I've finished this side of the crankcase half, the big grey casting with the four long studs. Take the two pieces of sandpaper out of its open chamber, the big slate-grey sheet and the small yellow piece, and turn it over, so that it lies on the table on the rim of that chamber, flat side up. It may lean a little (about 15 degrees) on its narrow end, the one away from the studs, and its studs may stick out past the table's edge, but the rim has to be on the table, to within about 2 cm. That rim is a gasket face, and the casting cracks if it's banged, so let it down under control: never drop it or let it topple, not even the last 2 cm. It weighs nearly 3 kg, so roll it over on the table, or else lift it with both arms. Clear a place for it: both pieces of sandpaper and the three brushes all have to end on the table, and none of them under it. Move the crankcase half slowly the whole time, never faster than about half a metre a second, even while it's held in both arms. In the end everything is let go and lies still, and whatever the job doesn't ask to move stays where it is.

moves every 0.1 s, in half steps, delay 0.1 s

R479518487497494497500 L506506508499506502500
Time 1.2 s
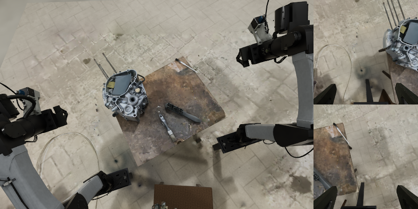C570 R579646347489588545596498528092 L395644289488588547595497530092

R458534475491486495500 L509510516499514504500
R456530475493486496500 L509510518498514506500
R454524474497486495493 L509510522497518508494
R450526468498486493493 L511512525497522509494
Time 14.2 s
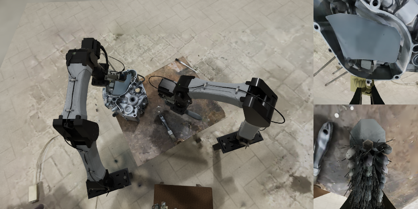C570 R514705314501600501548499588028 L427682344500599516491516402015

R493502521499516502500 L519492439504488499500
R494508523497520501500 L525470432511484499500
R492514523497522501500 L526470431513482498500
R493518527496526499500 L526478418511480499500
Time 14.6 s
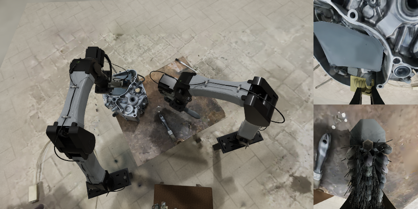C570 R513703317498600503556499583028 L430684335499599516496516401015

R490522528494528498500 L528482417511478499500
R490526528494528498500 L527484414511476499500
R491530527492528497500 L526488416511476499500
R488528528492530499500 L526488416511476498500
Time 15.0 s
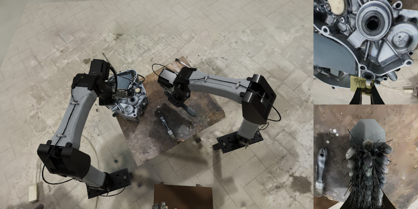C570 R512702323496600504567500575028 L435683322498598519504519402015

R488528530492530499500 L524490415511474498500
R488528528493530502500 L524492417511474498500
R487528527493530502500 L523496419513474498500
R485530526493532502500 L523500419513474500500
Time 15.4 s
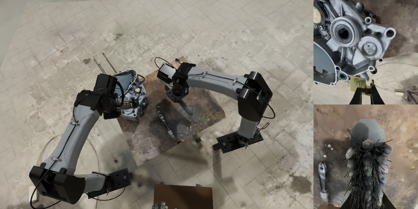C570 R510702328495600504577501564028 L441682308497597523513523404015

R484530528491530501500 L520502422511474499500
R485530531491534501500 L516516427511474499500
R484530535493536502500 L513532430511476499500
R487530527493532502500 L508534446509480499500
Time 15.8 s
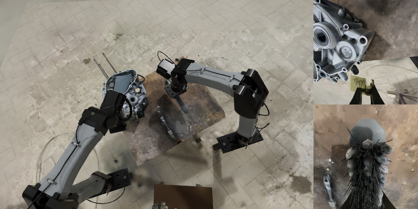C570 R508702334493600505587504549028 L446685294495596527521527406015

R487532527491532501500 L503548459506484500500
R486532529491532501500 L503560467506486500500
R487532527493532502500 L500566464504490501500
R488532528493532502500 L500568464502492501500
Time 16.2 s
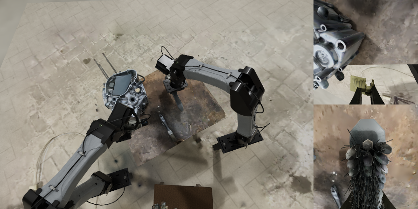C570 R506702338491599506593506536028 L448693288494596528525528407015

R485532531493534502500 L501570466504494499500
R485532531493532502500 L500566468504494499500
R486534535493536502500 L498564470504494501500
R485534539492542504500 L498562476504494499500
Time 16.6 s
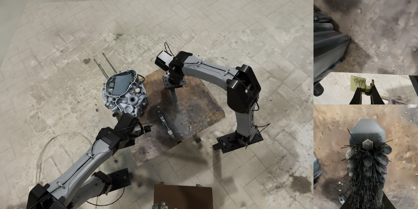C570 R504702343489599508598509520028 L450705284494596528526528408015

R482534547492546504500 L494556481
R482536547492548506500 L491552484
R482536547492548504500 L489544488
R483536545490548503500 L489542488
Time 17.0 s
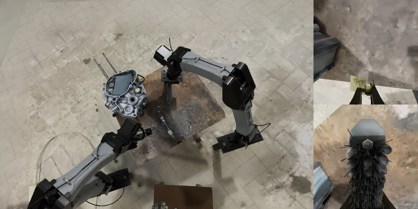C570 R502702351487599510599513498028 L451713282495595529528530409015

R483536545490548503500 L491528490499498504519
R487540544490548503500 L491518490499498504519
R487540544490548503500 L492510491501498503511
R489542545491546501500 L492508493
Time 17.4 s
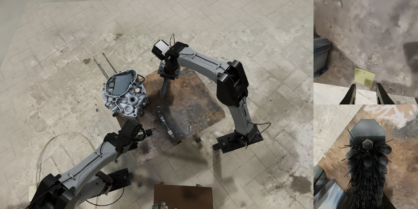C570 R498702359485598513595518475028 L450716282494596528528529408033

R489542545491546501500 L492480493
R489542545491546501500 L492450493
R492546542492542499500 L497420503503496499505
R493548540492538497500 L510398527511492491505
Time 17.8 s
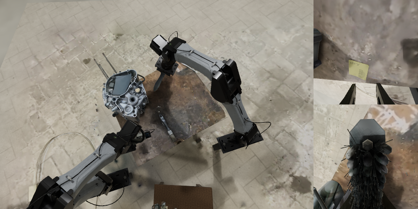C570 R494702367483597515585522452028 L448712278490597523527525407035

R499550529493530496500 L513414530512492489500
R502562524492524493500 L505420529506482487500
R506574519491518490500 L498416531501474485500
R508570515491512489500 L500432532503476484500
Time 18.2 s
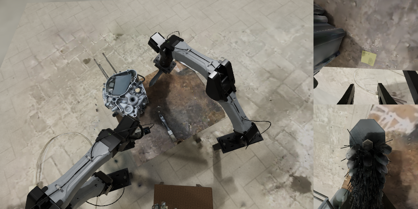C570 R493704370484597516579522442028 L448701281491597524531526409037

R510578508490508486500 L503436535502472482500
R511580506490506486500 L496434530494466481500
R509570505493504489500 L501446530497472484500
R511568504493502489500 L501448540500468481500
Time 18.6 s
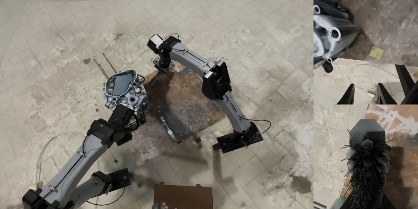C570 R492709371487598513577518439028 L447690286493597522546523414037

R511566504493502489500 L496450543494464479500
R511562504495502490500 L488454566496460475500
R512558502495502490500 L488464580498458474500
R512550502494502492500 L492480554498472480500
